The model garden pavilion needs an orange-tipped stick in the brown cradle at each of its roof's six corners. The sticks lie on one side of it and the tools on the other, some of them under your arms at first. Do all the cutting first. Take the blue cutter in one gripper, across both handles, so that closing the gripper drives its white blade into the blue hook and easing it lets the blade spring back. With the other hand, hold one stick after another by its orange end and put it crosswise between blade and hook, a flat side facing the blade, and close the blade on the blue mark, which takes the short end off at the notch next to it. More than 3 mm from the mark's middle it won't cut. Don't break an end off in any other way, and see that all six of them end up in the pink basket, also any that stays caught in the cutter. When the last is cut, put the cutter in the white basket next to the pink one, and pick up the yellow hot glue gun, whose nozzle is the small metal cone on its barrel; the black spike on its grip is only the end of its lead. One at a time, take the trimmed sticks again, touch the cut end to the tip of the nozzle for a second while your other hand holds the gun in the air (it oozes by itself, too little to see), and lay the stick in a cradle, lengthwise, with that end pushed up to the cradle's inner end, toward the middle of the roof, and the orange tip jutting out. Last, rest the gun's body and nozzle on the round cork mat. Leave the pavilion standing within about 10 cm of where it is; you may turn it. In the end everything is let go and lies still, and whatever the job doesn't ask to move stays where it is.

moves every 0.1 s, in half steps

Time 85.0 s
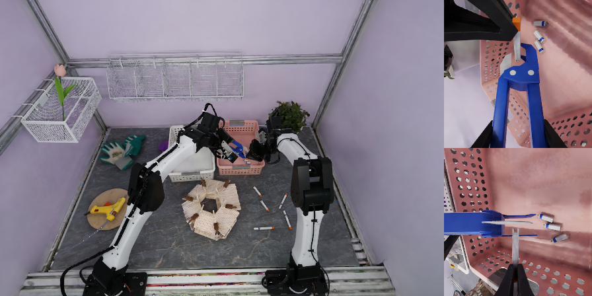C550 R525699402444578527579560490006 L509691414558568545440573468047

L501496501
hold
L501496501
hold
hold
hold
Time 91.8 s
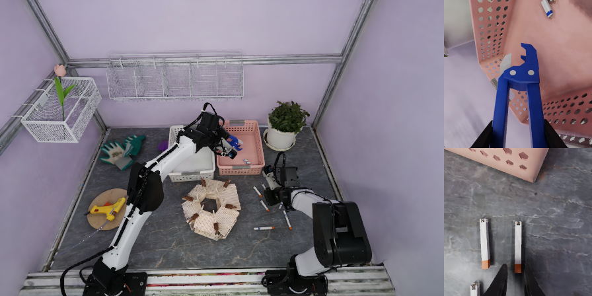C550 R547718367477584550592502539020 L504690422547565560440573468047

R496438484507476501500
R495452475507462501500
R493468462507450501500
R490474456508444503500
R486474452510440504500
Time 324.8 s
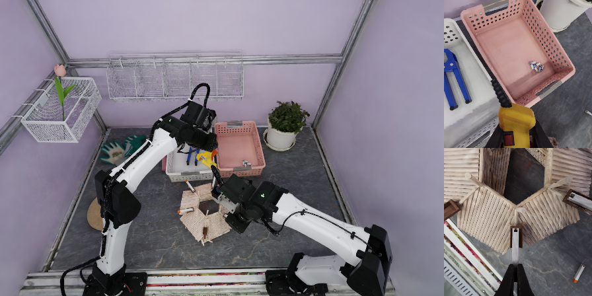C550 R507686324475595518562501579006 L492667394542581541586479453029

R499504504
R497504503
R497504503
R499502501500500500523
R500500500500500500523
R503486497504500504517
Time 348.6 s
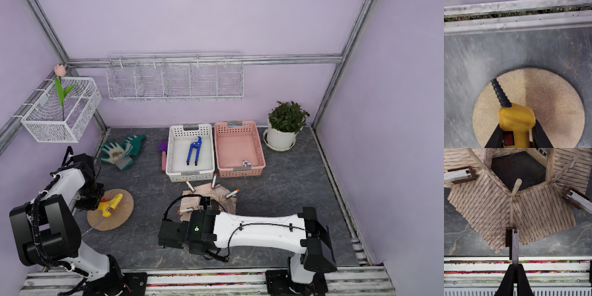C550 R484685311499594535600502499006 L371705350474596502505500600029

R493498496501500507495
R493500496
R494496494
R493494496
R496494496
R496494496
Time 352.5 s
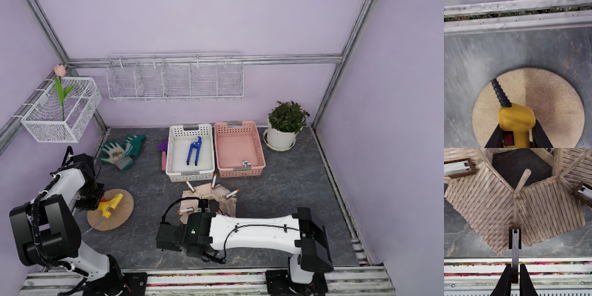C550 R483688310500594535600500499019 L371705350474596502505499600029

R503484500500500506517 L500522500
R504468499501500513500 L500544500
R506452492503500517500 L499556499
R507436484503500520500 L497558503
R513428470501502516500 L496548507
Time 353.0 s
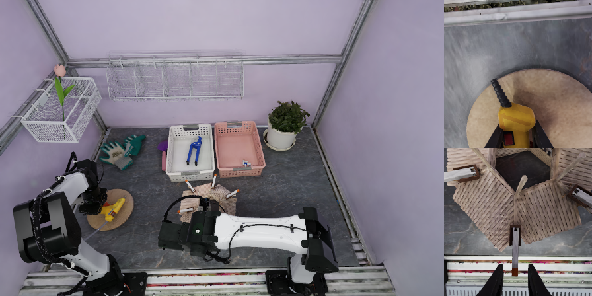C550 R483684310496593536600505499028 L371713349474597501505500600029

R517426458501502510500 L496540510
R548438464500502500500 L496526510
R581450479500504494500 L497516508
R592460496500506492500 L499508504
R592466499500506492500 L499508501
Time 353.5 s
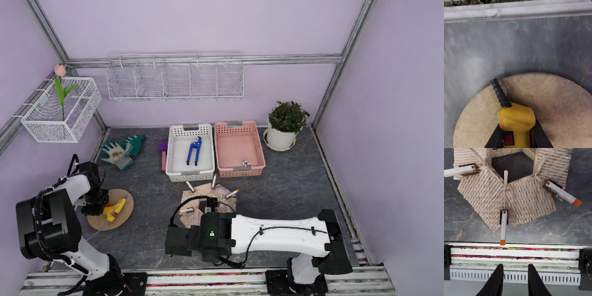C550 R490675305495593535600505501028 L371716350473596503505498600029

R586476499500506489500 L501508499
R564486499499504490500 L500508497497502500518
R545490500500504494500 L500508497496502499518
R528492500 L500508497497502500517
R523492500 L501506496
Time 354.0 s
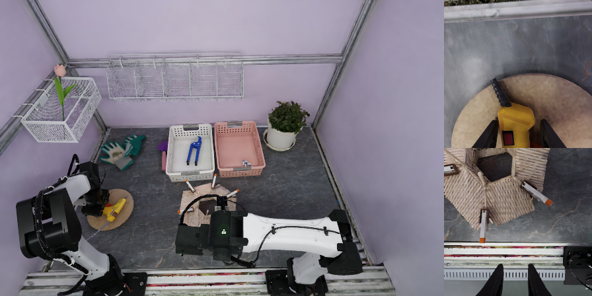C550 R497674305499594535600501500028 L371716350473596503505498600046

R520490500 L501504496
R520490500 L501504496
R517492500 L501484496
R511494500 L501466496
R506500500 L504440493500500500506
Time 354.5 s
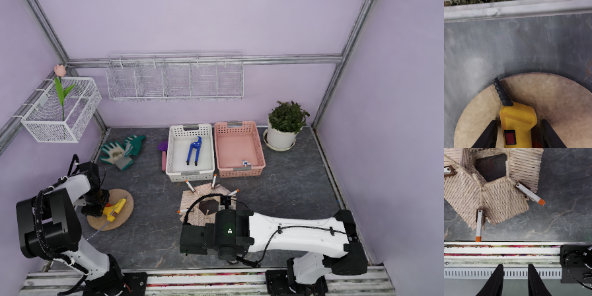C550 R499672304499594535600501500028 L371716349474597501505500600047

L504416493504500501506
L504400496511500506500
L506402492514500506500
L507418487511500506500
L509432486508498506500
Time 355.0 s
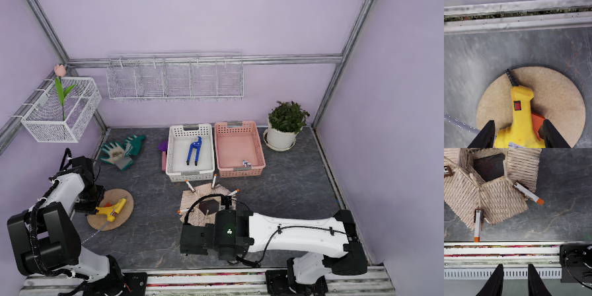C550 R500673304499594535600501499028 L372703347472596505506496600052

L507442490507498504500
L504446496508498506500
L501448499510498507500
L500450500510498507500
L500448500510498507500
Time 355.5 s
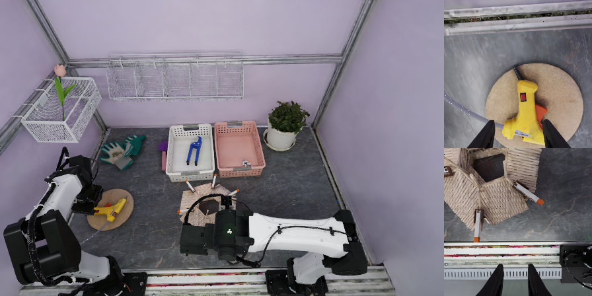C550 R500673305499594535600501499028 L373699345472596506505496600052

L500448503511498509500
L500448503511498509500
L500454503510498507500
L499460504510498507500
L497466506508498506500
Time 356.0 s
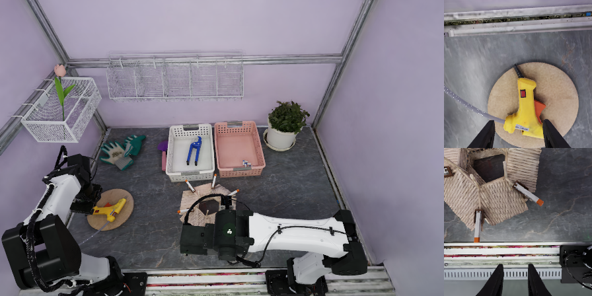C550 R500673305500594535600501499028 L373696345472596507506494600052

L497466506508498506500
L497466506508498506500
L497466506508498506500
L497472506508498506500
L497482503504498504500
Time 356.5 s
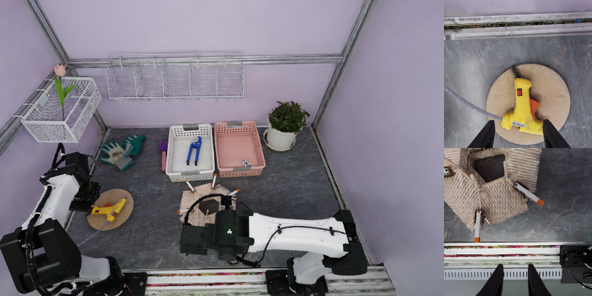C550 R500673305499594535600501499028 L373693346469595510505491599052

L500494500
hold
hold
hold
hold
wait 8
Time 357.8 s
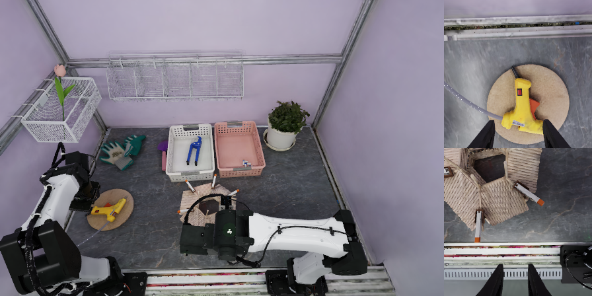C550 R499673305499594535600501499028 L373692345469594510504491600052

hold
hold
hold
hold
hold
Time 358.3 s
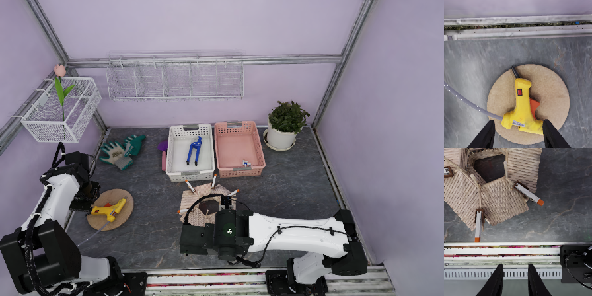C550 R499673305499594535600501499028 L373692345469595510504491600052

done
